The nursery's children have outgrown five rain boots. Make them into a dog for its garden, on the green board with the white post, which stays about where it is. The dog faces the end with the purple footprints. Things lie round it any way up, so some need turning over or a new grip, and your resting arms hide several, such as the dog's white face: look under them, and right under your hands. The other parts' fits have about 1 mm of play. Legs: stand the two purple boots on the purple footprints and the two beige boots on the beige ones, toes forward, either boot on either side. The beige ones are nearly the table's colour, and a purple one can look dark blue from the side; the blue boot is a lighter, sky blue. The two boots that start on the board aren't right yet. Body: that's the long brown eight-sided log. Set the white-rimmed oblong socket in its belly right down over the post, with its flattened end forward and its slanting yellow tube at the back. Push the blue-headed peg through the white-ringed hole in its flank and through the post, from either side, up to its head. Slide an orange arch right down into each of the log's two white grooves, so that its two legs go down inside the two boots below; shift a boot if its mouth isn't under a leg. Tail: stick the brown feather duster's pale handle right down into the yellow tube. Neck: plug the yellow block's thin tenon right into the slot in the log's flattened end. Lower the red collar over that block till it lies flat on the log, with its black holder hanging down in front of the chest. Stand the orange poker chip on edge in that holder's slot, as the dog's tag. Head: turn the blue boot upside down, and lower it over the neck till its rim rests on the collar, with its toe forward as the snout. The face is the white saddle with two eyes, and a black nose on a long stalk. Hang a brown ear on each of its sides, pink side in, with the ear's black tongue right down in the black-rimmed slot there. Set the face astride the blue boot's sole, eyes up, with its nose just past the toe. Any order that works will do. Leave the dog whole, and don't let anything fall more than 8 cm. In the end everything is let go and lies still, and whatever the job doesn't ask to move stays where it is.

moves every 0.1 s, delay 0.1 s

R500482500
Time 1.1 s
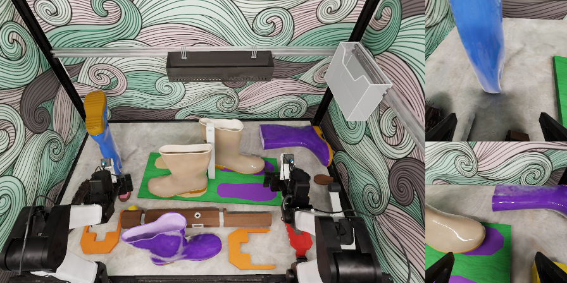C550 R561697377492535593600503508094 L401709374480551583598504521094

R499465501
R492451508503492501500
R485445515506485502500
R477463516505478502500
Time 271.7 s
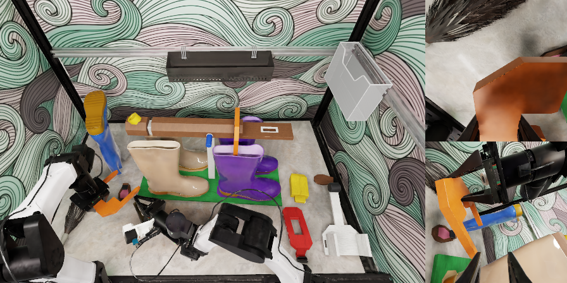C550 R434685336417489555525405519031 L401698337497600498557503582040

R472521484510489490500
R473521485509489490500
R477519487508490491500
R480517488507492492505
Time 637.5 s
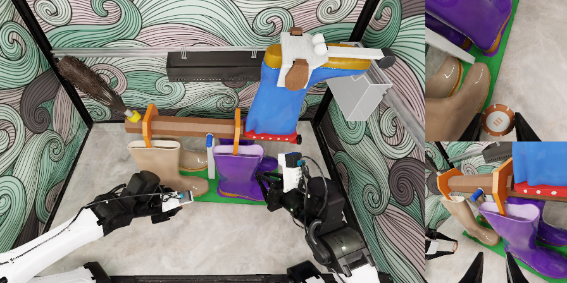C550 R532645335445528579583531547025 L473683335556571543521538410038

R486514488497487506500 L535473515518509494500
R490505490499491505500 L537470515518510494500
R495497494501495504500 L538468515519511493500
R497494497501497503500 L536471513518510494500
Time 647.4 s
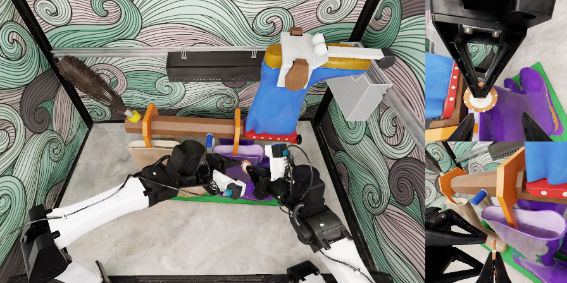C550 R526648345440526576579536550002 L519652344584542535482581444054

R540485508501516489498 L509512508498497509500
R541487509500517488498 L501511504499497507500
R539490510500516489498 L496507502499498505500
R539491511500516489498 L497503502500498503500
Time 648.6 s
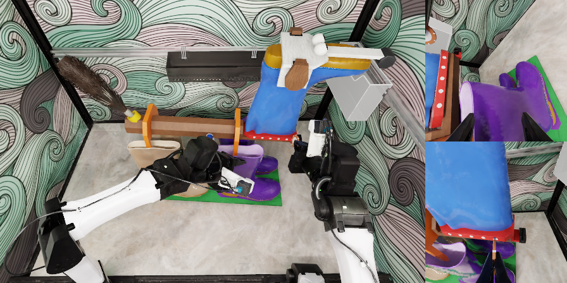C550 R560636358488531594599514508002 L522656346578551536476578442054

R529499530503512491498
R521495522504509493498
R515498521503506494498
R511501519502505495498
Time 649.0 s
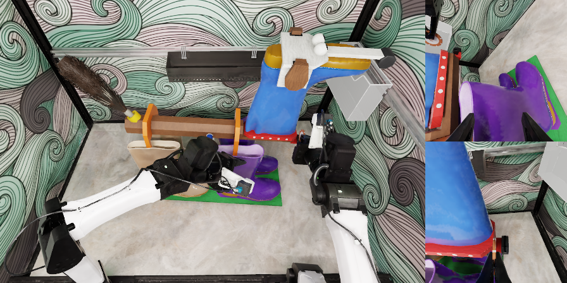C550 R567639366498532595600509499002 L522656346578551536476578442054

R509505520501504496498
R508506517501504496498
R506507513501503496498
R505509510500503497498
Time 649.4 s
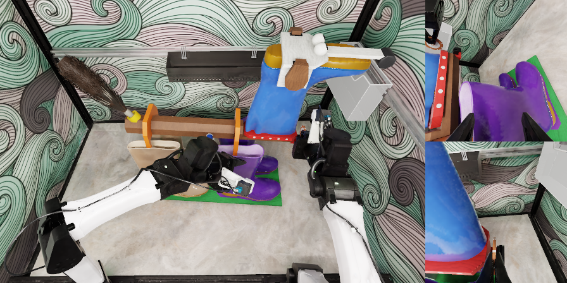C550 R568640371501531595600507496002 L522656346578551536476578442054

R504511509500503497498
R503513508499502497498
R503513508499502497498
R503512508499502497498
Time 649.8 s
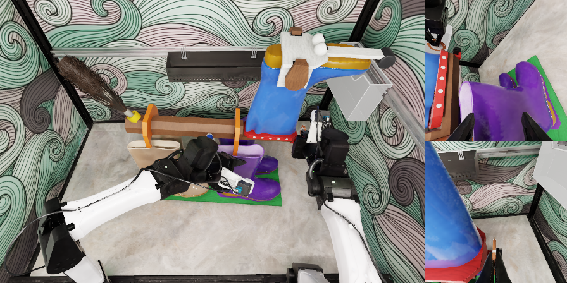C550 R569642373503530595600506495002 L522656346578551536476578442054

R502511508499502498498
R502509506499502498498
R502506504
R501505503
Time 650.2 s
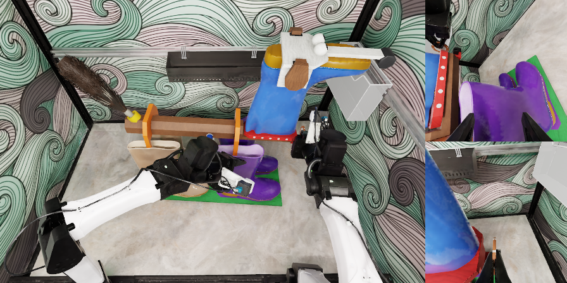C550 R570644374504530595600505494002 L522656346578551536476578442054

R501505503
R501506503
R500506502
R499505501
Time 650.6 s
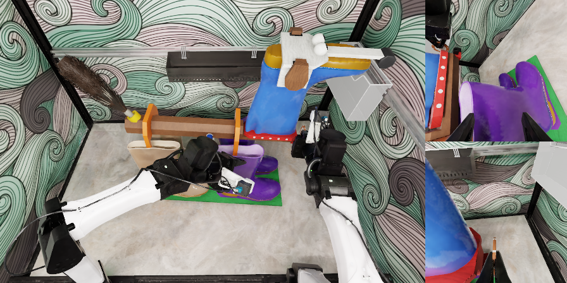C550 R570644375505530595600505493002 L522656346578551536476578442054

R499502501
hold
hold
hold
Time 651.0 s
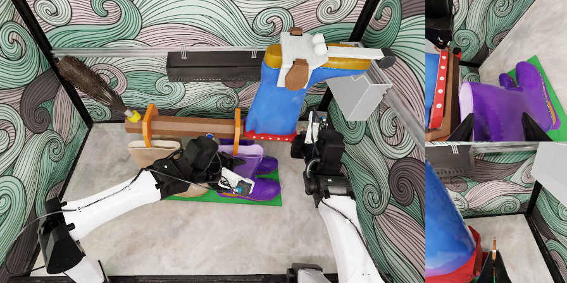C550 R570645375506531595600504493002 L522656346578551536476578442054

hold
R499501501
R499502502501498500498
R500503502
R500503501
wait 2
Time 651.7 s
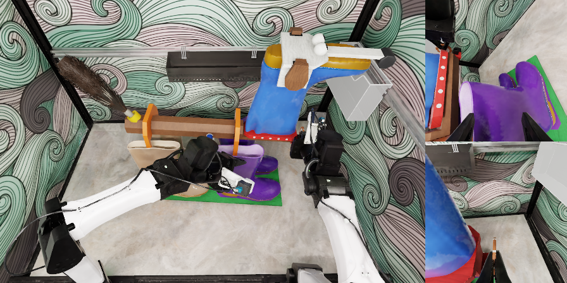C550 R570646375506530595600503493002 L522656346578551536476578442054

hold
hold
hold
hold
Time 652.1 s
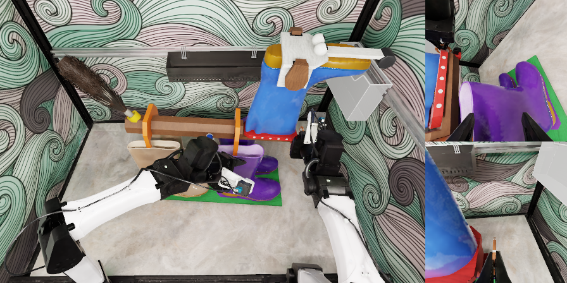C550 R570646375505530595600503494002 L522656346578551536476578442054

hold
hold
hold
hold
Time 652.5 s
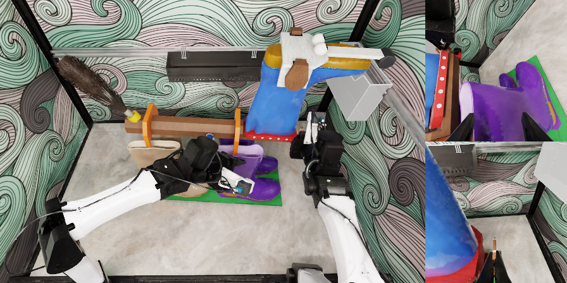C550 R570646375504530595600503495002 L522656346578551536476578442054

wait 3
R501501500
R500502500
hold
R500501500
R500500500
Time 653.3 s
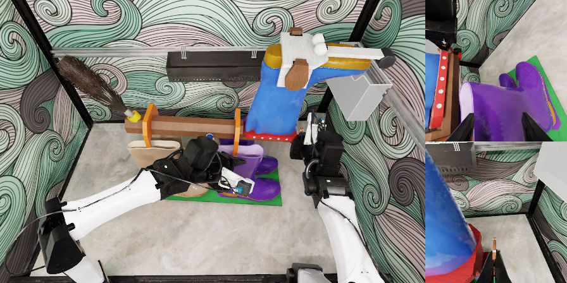C550 R570647375504531595600504494002 L522656346578551536476578442054

hold
R500500500
R500500500
R500501500
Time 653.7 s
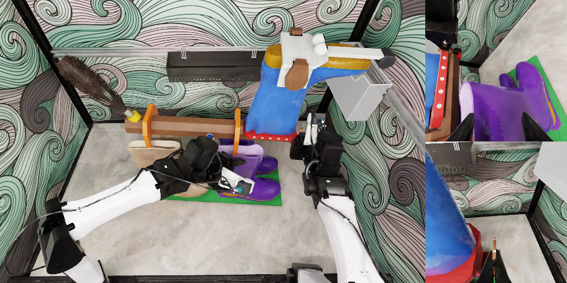C550 R570647375504531595600503494002 L522656346578551536476578442054

R500502500
R500502500
hold
hold
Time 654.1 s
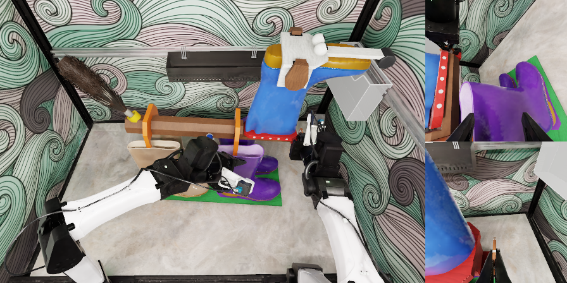C550 R570648376504531595600503494002 L522656346578551536476578442054

hold
hold
R499501499
R499502499
R500503499
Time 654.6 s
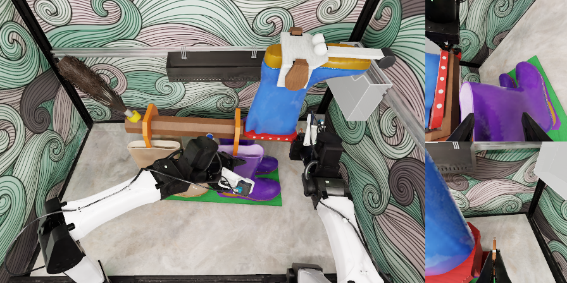C550 R570648376504530595600503494002 L522656346578551536476578442054

R499502499
hold
R499500499
hold
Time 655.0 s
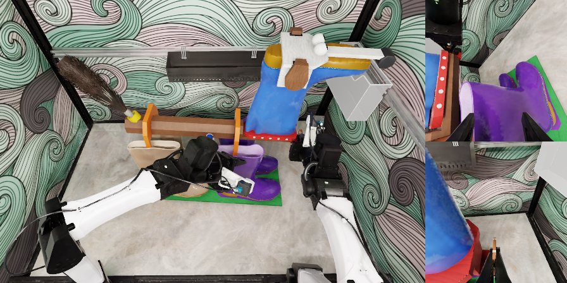C550 R570650376504530595600503494002 L522656346578551536476578442054

hold
hold
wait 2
R500500499499500500514
R500500499499500500510
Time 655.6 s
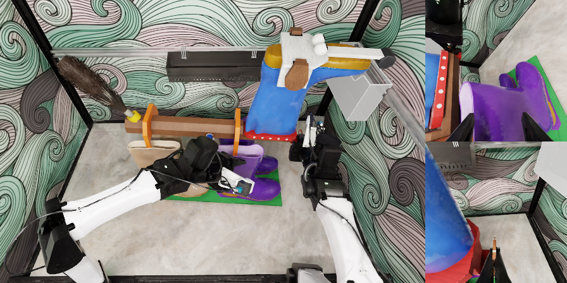C550 R570650376504530595600503494003 L522656346578551536476578442054

R500500499499500500507
hold
hold
hold
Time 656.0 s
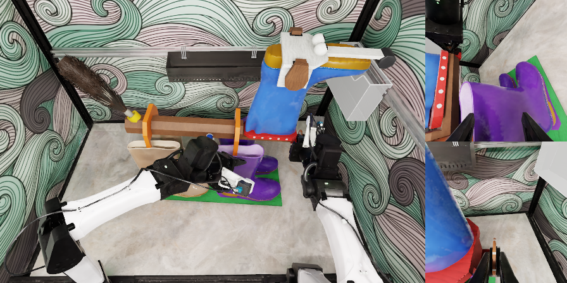C550 R570650375504530595600503494012 L522656346578551536476578442054

hold
R500498500
R500498500
R500498500
R500498500
R500498500
R500498500
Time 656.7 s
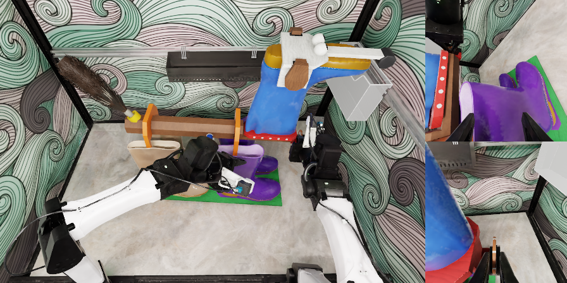C550 R570650375504531595600503494012 L522656346578551536476578442054

R500498500
R500498501
R500496498 L488503492500495501500
R500494496 L475506484499490501500
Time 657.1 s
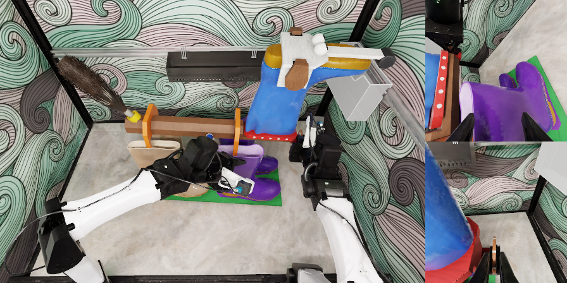C550 R570650375504531595600503494012 L522656346578551536476578442054

R500494496 L472506482499489501500
R500493493 L466501483500486500500
R499495490 L463500486501484499500
R499495487 L457508484500481501500
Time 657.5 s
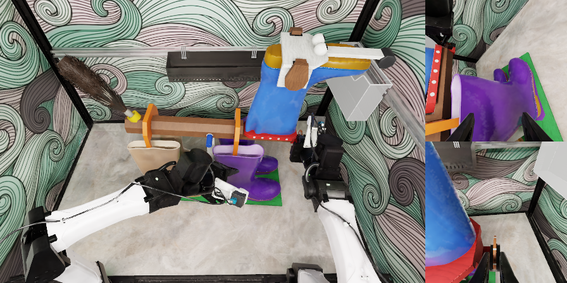C550 R570648373504531595600503494012 L515658339575552541479577440054

R499497490 L467507489500485501500
R499497486 L466507491500484500500
R499498481 L462512491500483501500
R499496475 L455517486499482501500
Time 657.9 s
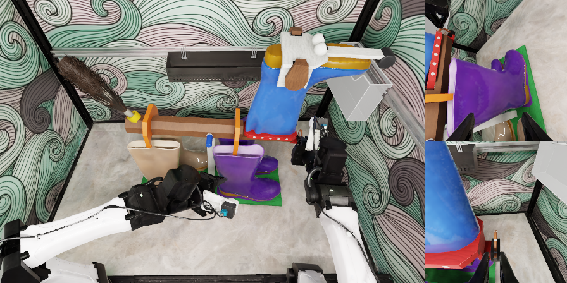C550 R570646369504530595600503494012 L506659333569552550487577438054

R499498480 L465510490500486500500
R499501481 L463511492500485500500
R500504481497500501500 L462515492500484501500
R500503479497500501500 L459519490499484502500
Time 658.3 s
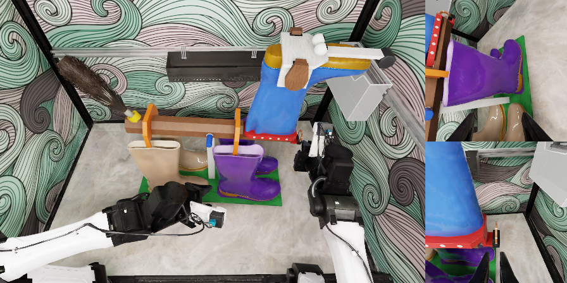C550 R569642362504528596600503494012 L496661328564551557495577437054

R500501481 L463516491499486502500
R499503485 L466514496500486502500
R499504490497500501500 L469515497500488502500
R500504492497500501500 L473516498500489503500
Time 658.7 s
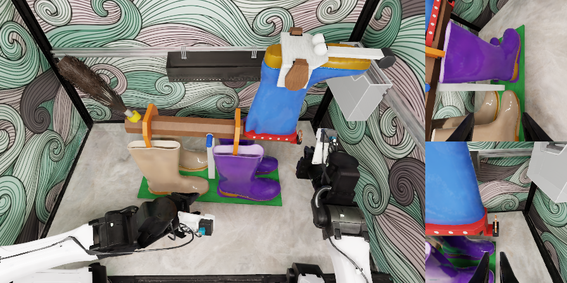C550 R569641355505528596600503494012 L488664323559550563502577437054

R500502494 L476514499500491503500
R500502495 L479512500500492503500
R500501496 L480513500500493503500
R500502496 L480512499500493503500
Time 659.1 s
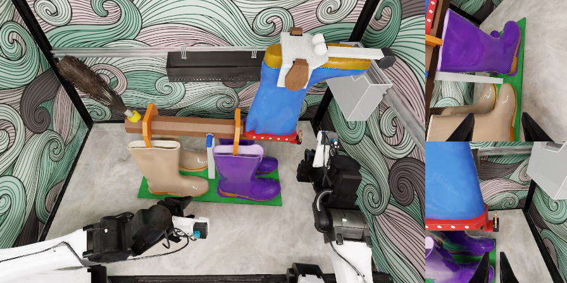C550 R569641353505530595600503494012 L484666322556550566506577437054

R500501496 L481512499500493503500
R501501496 L482511499500494503500
R501501498 L484511501500494503500
L486510501500495503500
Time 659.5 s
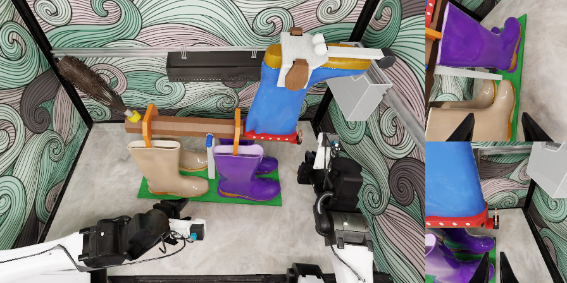C550 R569641351505530595600504494012 L481667321554550568508577437054

R500502501 L489509502501496503500
R500502502 L489509501501497503500
R500501502 L490509502501497503500
R500501502 L490507502501497503500
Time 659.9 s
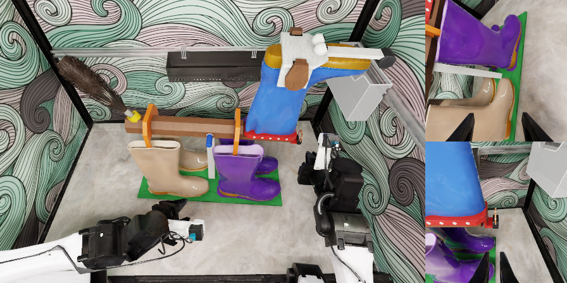C550 R569641351505530595600504494012 L480667321553550568508577437054

L493505502500497502500
L495504501
L497503500
L498502500
